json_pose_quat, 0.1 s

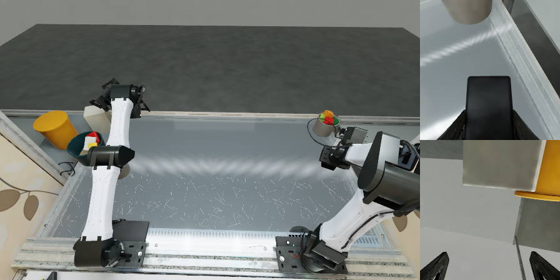R -559 -493 208, -20 -96 -20, 98 -18 -10, 95. L -375 494 44, -56 26 -79, 41 91 1, 50. Camera 119 3 715, -65 -2 -76, -3 100 0
{"right": {"position": [-0.559, -0.493, 0.208], "rotation": [0.374, 0.575, 0.520, -0.509], "gripper": 0.095}, "left": {"position": [-0.375, 0.494, 0.044], "rotation": [0.316, -0.196, -0.925, -0.072], "gripper": 0.050}}

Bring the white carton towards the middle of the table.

{"right": {"position": [-0.560, -0.494, 0.196], "rotation": [0.383, 0.584, 0.514, -0.498]}, "left": {"position": [-0.383, 0.497, 0.061], "rotation": [0.339, -0.195, -0.917, -0.076], "gripper": 0.034}}
